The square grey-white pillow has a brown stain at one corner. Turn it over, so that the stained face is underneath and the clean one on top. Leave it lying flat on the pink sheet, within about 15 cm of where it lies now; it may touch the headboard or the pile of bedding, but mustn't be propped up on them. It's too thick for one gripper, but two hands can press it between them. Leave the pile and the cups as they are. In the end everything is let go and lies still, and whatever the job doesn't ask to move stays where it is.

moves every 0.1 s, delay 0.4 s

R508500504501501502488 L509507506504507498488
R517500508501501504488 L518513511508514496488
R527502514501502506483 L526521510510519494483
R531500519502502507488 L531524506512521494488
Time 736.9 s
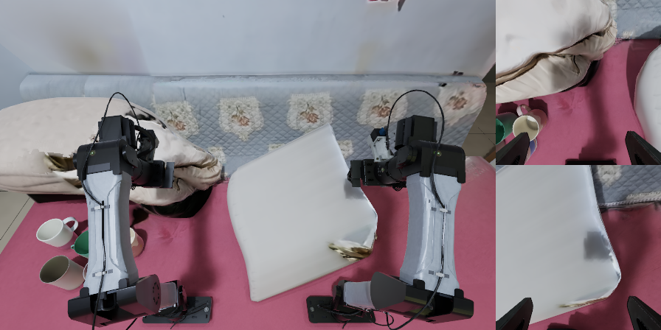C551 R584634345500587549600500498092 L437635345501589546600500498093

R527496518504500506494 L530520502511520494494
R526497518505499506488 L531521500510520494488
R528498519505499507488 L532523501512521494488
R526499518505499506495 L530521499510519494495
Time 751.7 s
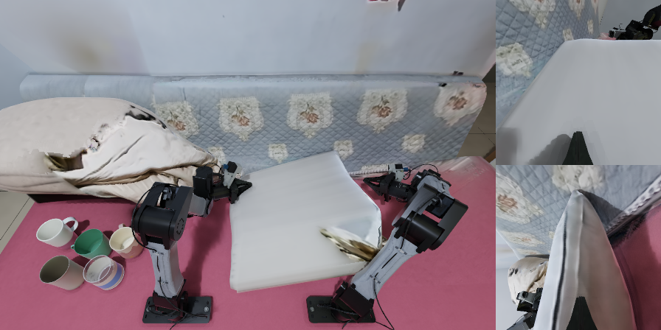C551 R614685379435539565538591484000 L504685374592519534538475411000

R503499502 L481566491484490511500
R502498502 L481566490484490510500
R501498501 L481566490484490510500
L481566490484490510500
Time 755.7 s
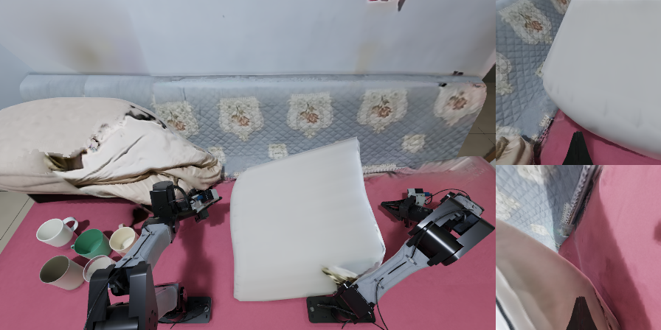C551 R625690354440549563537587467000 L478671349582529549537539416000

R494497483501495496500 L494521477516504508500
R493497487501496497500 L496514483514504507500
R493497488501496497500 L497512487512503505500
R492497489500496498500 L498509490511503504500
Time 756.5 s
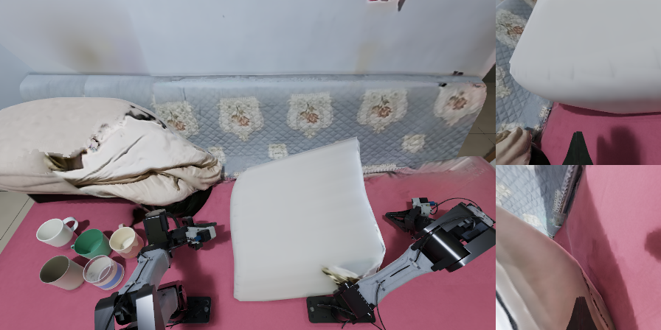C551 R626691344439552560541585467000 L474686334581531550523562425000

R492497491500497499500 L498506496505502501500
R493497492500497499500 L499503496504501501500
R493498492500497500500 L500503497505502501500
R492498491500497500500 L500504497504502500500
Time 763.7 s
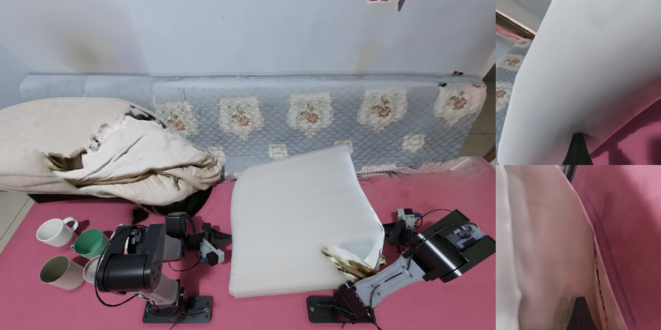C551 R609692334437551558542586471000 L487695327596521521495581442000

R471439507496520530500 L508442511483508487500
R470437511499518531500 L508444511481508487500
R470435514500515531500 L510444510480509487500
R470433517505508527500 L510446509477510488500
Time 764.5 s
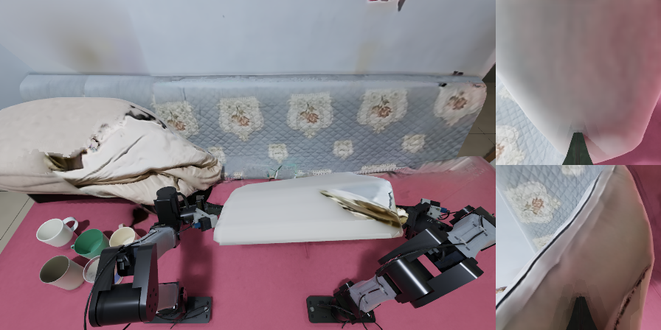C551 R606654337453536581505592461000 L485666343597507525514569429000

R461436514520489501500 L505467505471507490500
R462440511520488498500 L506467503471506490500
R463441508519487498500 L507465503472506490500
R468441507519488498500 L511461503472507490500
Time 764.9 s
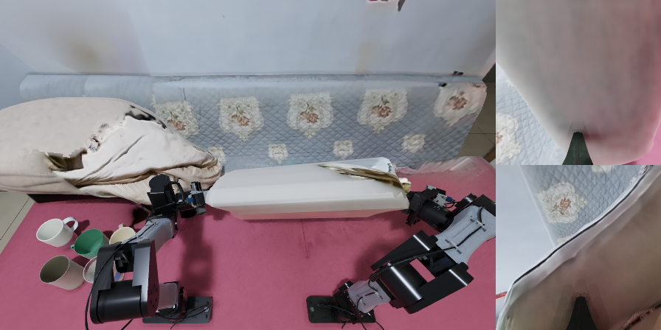C551 R603639342452525584499596471000 L483656350596502527523550416000

R472440507519488498500 L514459503472508490500
R475441506518489499500 L517457501473508491500
R477442505517489500500 L519458500474508491500
R480452506516489501500 L522463499477509492500
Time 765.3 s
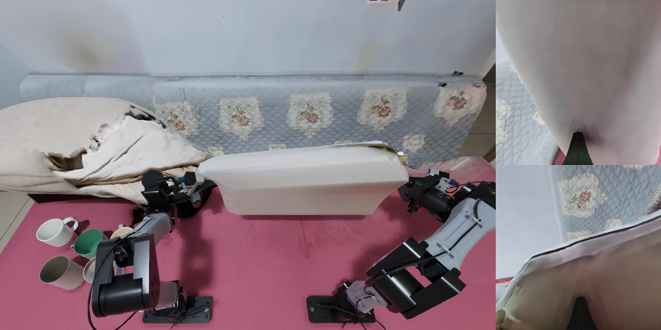C551 R600630345450521584508598480000 L480649353596500529528525407000

R483460508515489501500 L524467499480509493500
R485466509516488500500 L526473500481509494500
R486467509517488498500 L528477501482509494500
R487469509518489496500 L529479501483509494500
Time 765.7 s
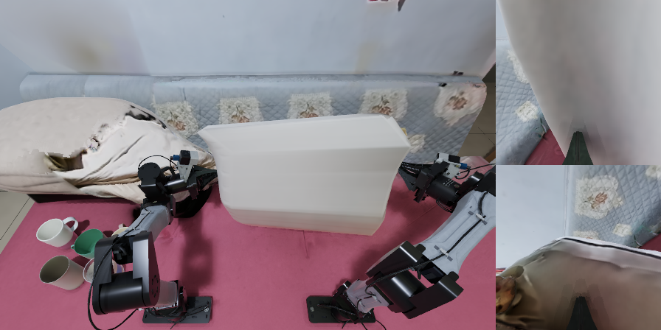C551 R599618347450519584519598489000 L480640356596498527527489404000

R488469508518489495500 L530480501483509494500
R488469504517491498500 L529479497482508494500
R489471500516493499500 L529479493482508494500
R490474491514498501500 L528480483481508494500
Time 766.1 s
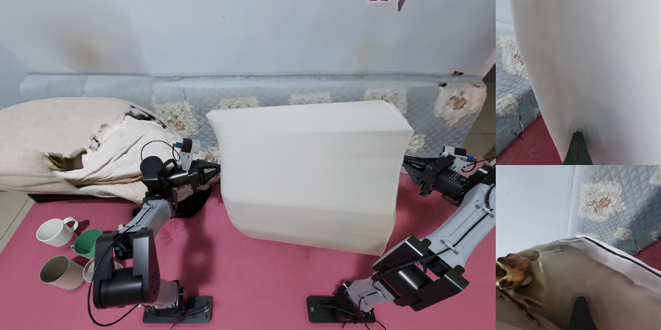C551 R602616349449519584523597491000 L483638358597497523521465409000

R490475485513501503500 L527482476480507494500
R489477481511502505500 L526485472478506495500
R486477480510502507500 L523488469478505495500
R487484488509499507500 L522494476479504495500
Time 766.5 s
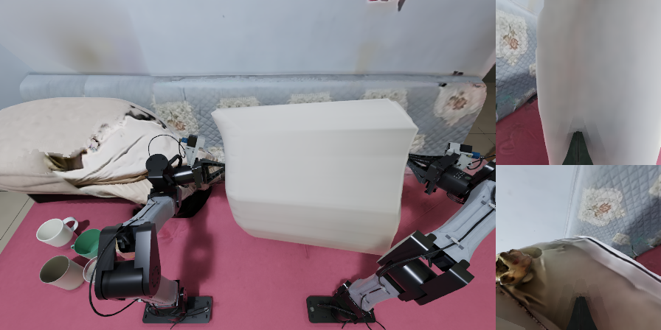C551 R605616349450519585526596494000 L486638358598497519515445418000

R487491497508496507500 L521501484477504494500
R488502507504494505500 L521513492478503495500
R489513513500493504500 L521523498477502495500
R489517516497492505500 L521528501479502496500
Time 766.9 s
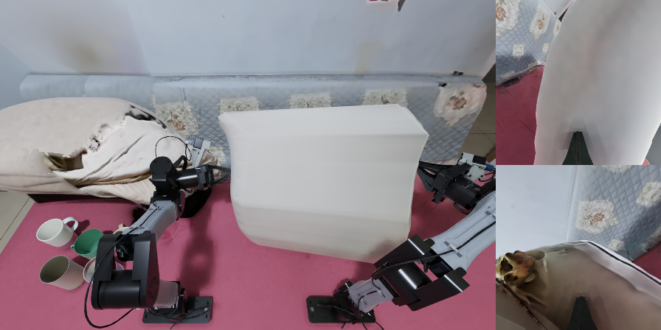C551 R610617343460519590522597490000 L490638352599497514507423437000

R488522520493491506500 L520529505478500496500
R489525524492490507500 L520528506479500496500
R488520522494491507500 L519522506482499496500
R488513529493490509500 L521515512488496497500
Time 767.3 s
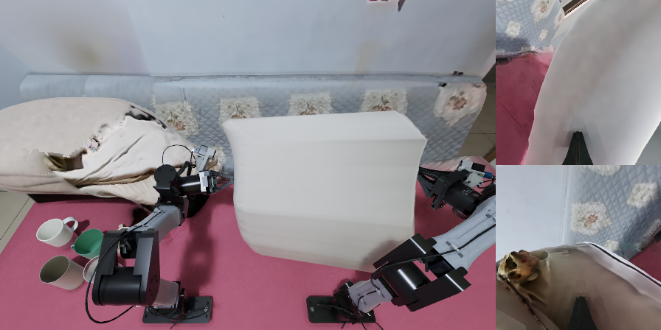C551 R611623343460522589522596486000 L492644350599497512503412452000

R488508535493489511500 L523508517494493497500
R489505545493488512500 L526504524499490498500
R488501548494488513500 L526501529502488499500
R484495540497490513500 L523494527506489499500
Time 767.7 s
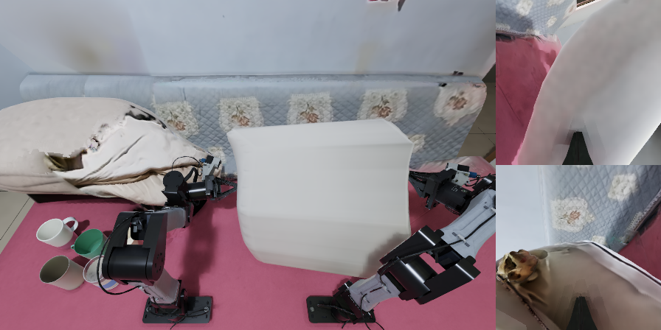C551 R613633349456533583522594474000 L494656352599497511500403474000

R483496539500489512500 L523494526510492501500
R482500540502488511500 L524496524512494503500
R481499535504488510500 L522494519513496502500
R481507534504488509500 L522499513516498504500
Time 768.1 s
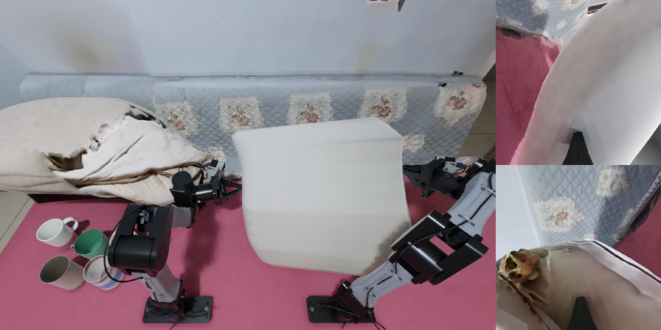C551 R617639361449541576519591464000 L498662357598499518502401484000

R482511534505488508500 L525505509518501505500
R482509531506489507500 L525502506518502505500
R481517525506490506500 L524508503520503506500
R481523521506491504500 L524512501523503507500
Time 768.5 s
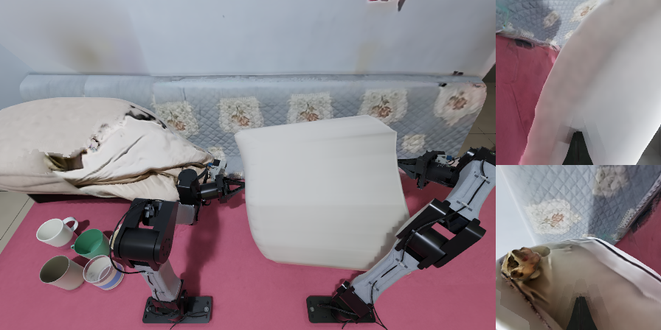C551 R618644368443541571517590461000 L499667362597502523506401484000

R481525518505492503500 L523513500522503507500
R480534516503492504500 L522519499524503509500
R480540515502491503500 L522523498526504510500
R479543513501491503500 L521524496527505510500
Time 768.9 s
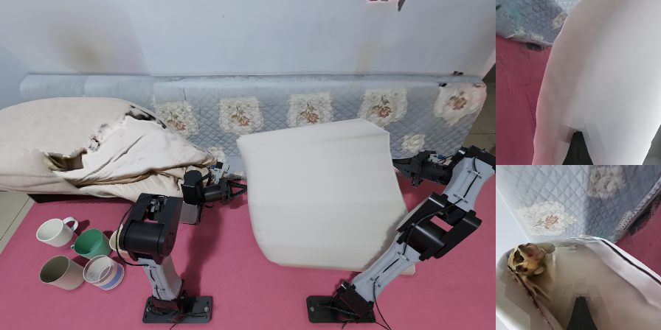C551 R620651374441541569520591463000 L502674363597507523512404477000

R480546515501491503500 L521525497526506511500
R480550516500492504500 L520523499526506513500
R480549516500492504500 L519521501526507513500
R482545515499493504500 L517515506529507513500
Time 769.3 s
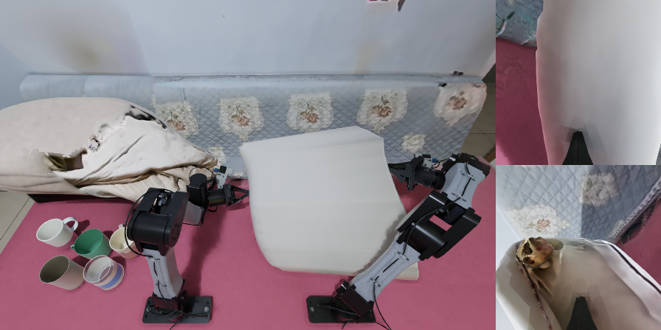C551 R622661375441541569523591465000 L503685363596513525521409465000

R483538513499494504500 L515508510530507512500
R485534512499495504500 L514502514530507510500
R485527510499495505500 L514495513526507507500
R488523507499496504500 L511494513527506507500
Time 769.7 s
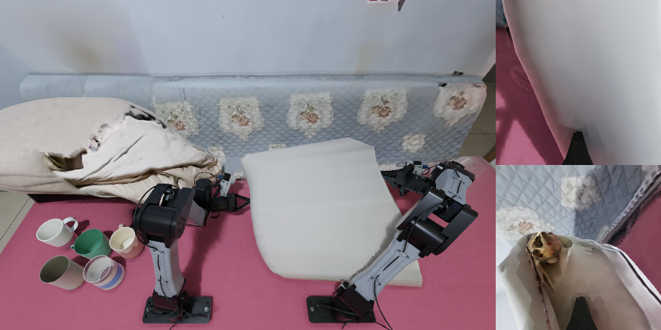C551 R622672377441543568526590466000 L504696362594523524532415457000

R491520505499497503500 L509494513528506507500
R492518505499498502500 L507494513527505507500
R494516504500498502500 L506495513525504507500
R496514504 L504495514522503507500
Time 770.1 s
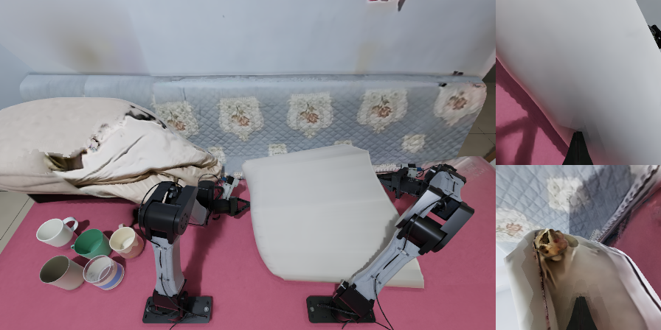C551 R623679379440544567528590465000 L504702363592529525538428442000

R498513503499499502500 L502497514520501507500
R501513503 L500499515519500507500
R502513503500500501500 L499500515516499506500
R502513503 L499500514513498505500
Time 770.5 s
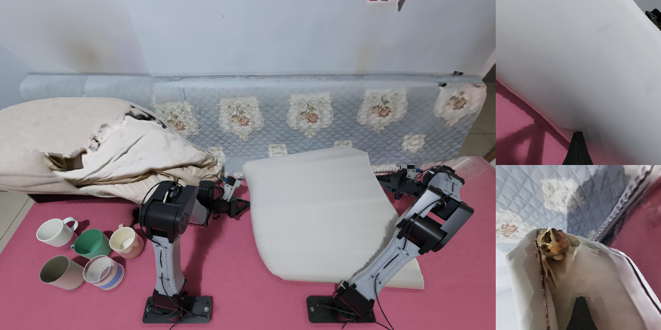C551 R623681379441545567529589465000 L504702364592530526539441429000

R501512502 L499501514510498505500
R500511502 L499502513507497504500
R500511502 L499501513506497504500
R500511502500499503500 L499502513505496503500
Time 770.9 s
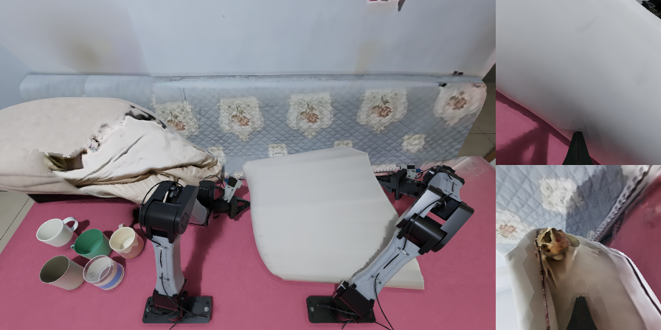C551 R623681379442546567530589465000 L504702364592530527539451422000

R500511502500499503500 L499501513505496503500
R500509502 L499502512504496503500
R498504503 L499502510503497503500
R497499503 L499503506502497502500
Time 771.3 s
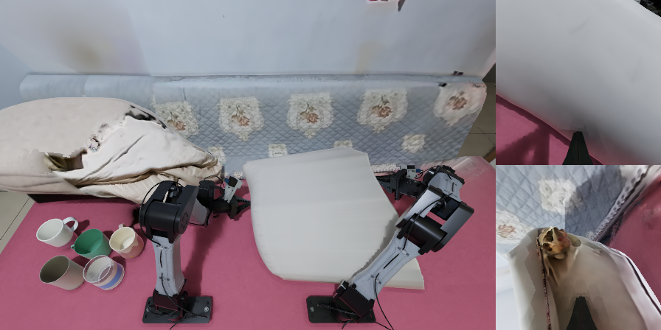C551 R623682379442547567530588465000 L504702364592530527538453421000

R497497503 L499503504
R497496503 L500503502
R497496503 L500502501
R497496503 L500501498
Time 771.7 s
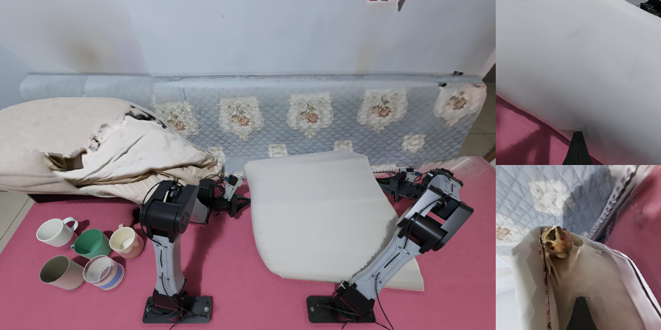C551 R624685379441547566529588463000 L503702367591530529540456420000

R497496503 L500501497
R498496503 L500501497
R498496503 L500501497
R498497503 L500501498
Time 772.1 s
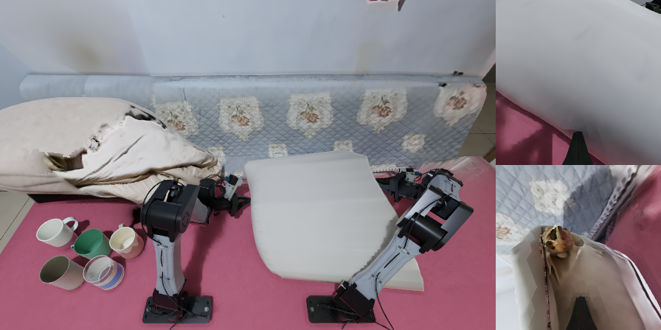C551 R624685379441546566529589464000 L503702368590531532543458420000

R498497502 L500501498
R498497501 L500501497
R498497501 L500501497
R499497501 L500500498
R499497501 L500501498
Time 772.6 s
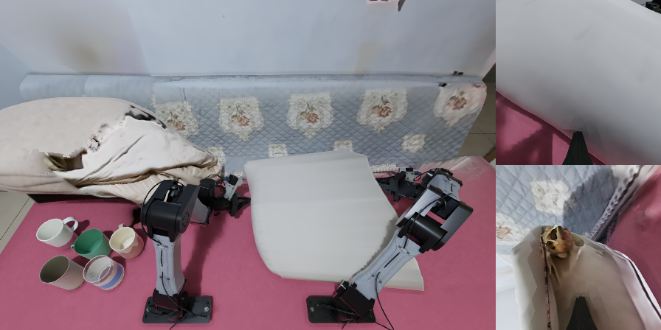C551 R624685379441546566529589465000 L503702368590531532543458420000

R499498501 L500500498
L500500498
L500500498
L500500498
R509498499500502500500 L491499494500499501500
R518497499499504500500 L483498490502497501500
R526495497499506498500 L476494486504496501500
R533498494498508497500 L472485488508495502500
R536499490496509497515 L473477491511495502515
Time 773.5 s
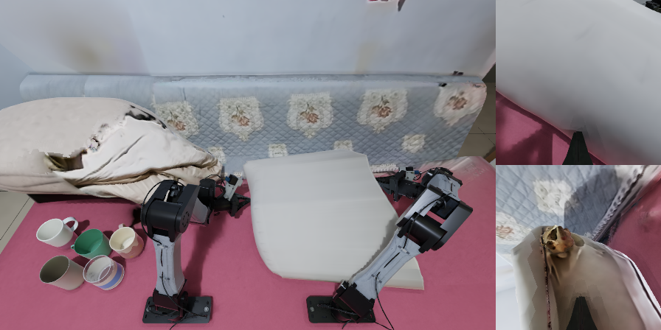C551 R624684380440545567529589466000 L503703368590531532543458420000

R538501488495510496515 L476476491513496502515
R542501484494511494530 L478475490513496503531
R542500481493511494521 L479475489513496503521
R540493478494512493529 L480469490514496504529
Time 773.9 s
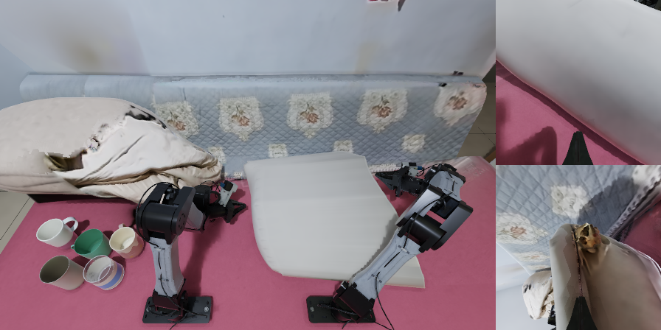C551 R625678382440540569527591470002 L498704362588533534546457422002

R539489477495512491521 L480467489514496504520
R537481472495512491529 L482462489516496504529
R535469470496512489520 L483459489516496505521
R533457468498512485526 L484457489516496505527
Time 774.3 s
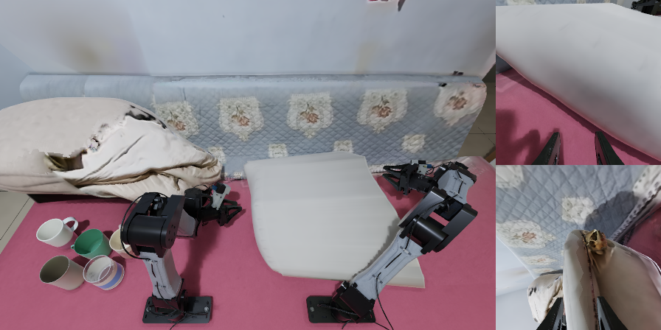C551 R630673381443539572525592469040 L492697358586530541550465420040

R531452466499512484518 L485454489518496505518
R527468471497511486508 L488469494514496505508
R525487478495509488500 L491486497508497504500
R523502483493508491500 L492500500503497503500
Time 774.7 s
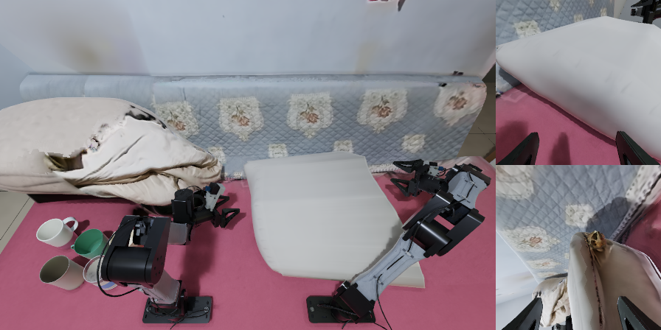C551 R634667377447539575522592467078 L488686354584527546552476418079

R523508484492508493500 L492501501502497502500
R523508484493508492500 L492500502502497502500
R523508484493508492500 L493500501502497502500
R520507486493507493500 L495500500502497502500
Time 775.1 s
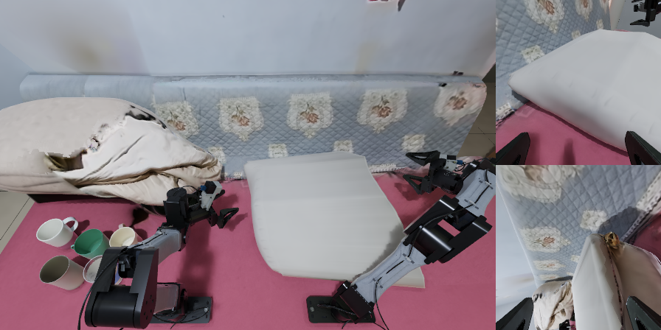C551 R636655373452539579527592471091 L487676352584523550553487416092

R513506490494504494500 L496500500502498501500
R507504495495502495500 L497500501
R503502498497501496500
R502501499499501497500
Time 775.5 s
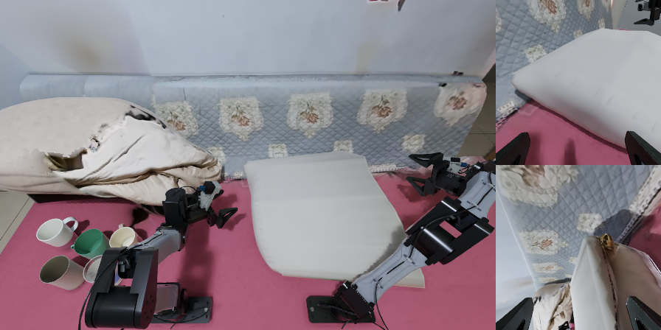C551 R640656370456542580527590467091 L485676352583523551554489417092

hold
hold
R499503500
R499505500
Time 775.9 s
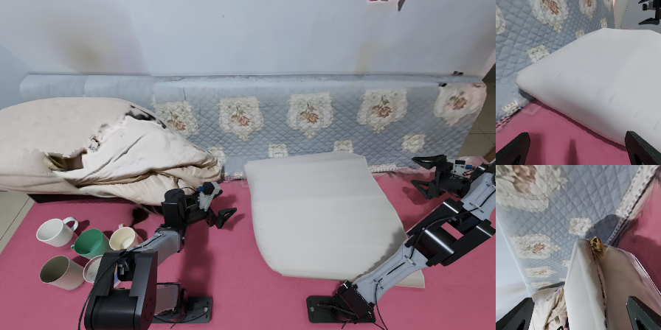C551 R642657369460547579530588463091 L485676352582523552556490417092

R499505500
R499503500
hold
hold
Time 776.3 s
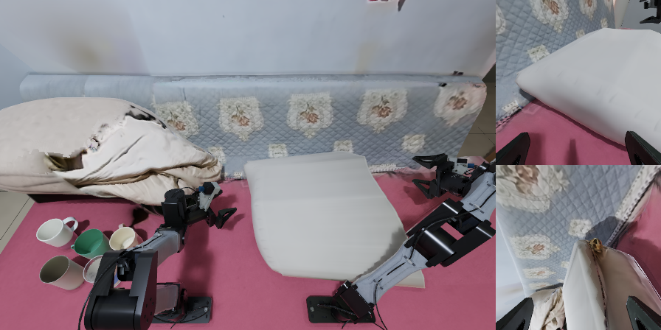C551 R642656369461547579532588464091 L485676352582523552556490417092

hold
hold
hold
hold
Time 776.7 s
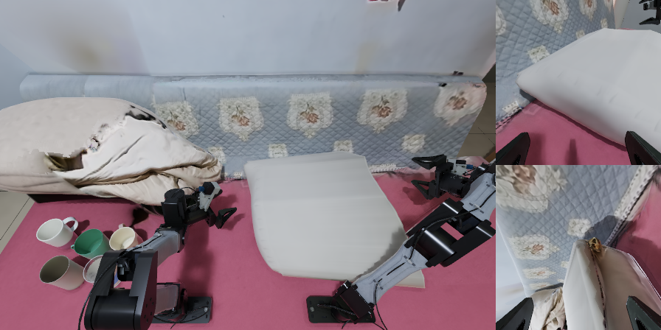C551 R642657369461547579531588463091 L485676352582523552556490417092

hold
hold
hold
hold
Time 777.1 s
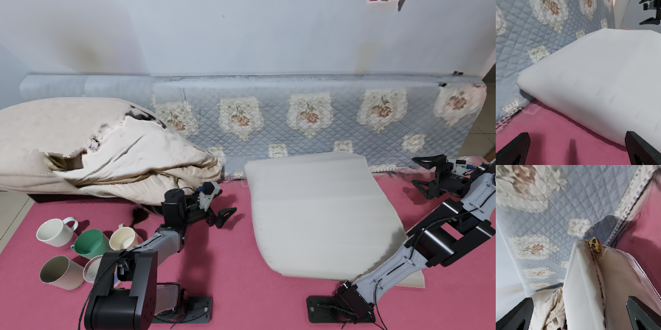C551 R642657369461547579531588463091 L485676352582523552556490417092

hold
hold
hold
hold
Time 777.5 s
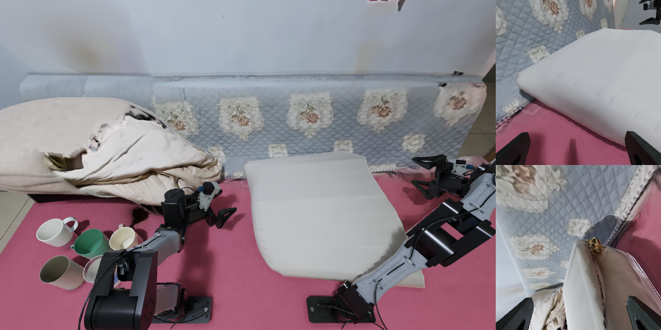C551 R642657369461547579531588463091 L485676352582523553556490417092

done
